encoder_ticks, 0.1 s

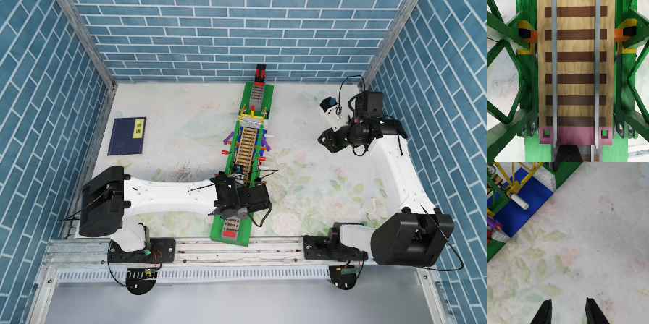R joints -3 69 63 -53 -18 -28, 301 -266 211, 50 29 -82, 50 -87 -1, 30. L joints -78 92 64 -55 -22 -65, 124 23 106, 40 -4 -92, -19 -98 -4, 0. Camera -171 13 890, 49 -3 -87, -1 -100 2
2013,2834,2769,1444,1840,1733,30,1163,3099,2781,1424,1798,1306,0

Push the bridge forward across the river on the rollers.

2013,2834,2769,1444,1840,1733,31,1178,3102,2794,1443,1813,1325,0
